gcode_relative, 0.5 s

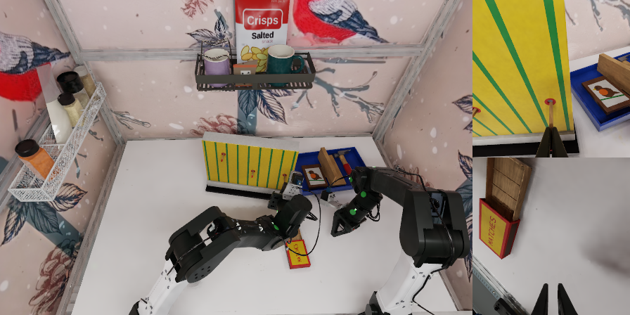R 263 -256 56, -23 40 -89, 49 -74 -46, 11. L 396 -101 133, 96 -12 -23, -17 -97 -20, 4. Camera -121 64 888, 65 0 -76, -2 -100 -1

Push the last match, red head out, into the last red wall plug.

T1 G91 G1 X0.0 Y0.0 Z0.0 A0.0 B0.0 C0.0 S10.1
T2 G91 G1 X3.6 Y3.0 Z0.1 A-0.1 B-0.1 C0.1 S0.0
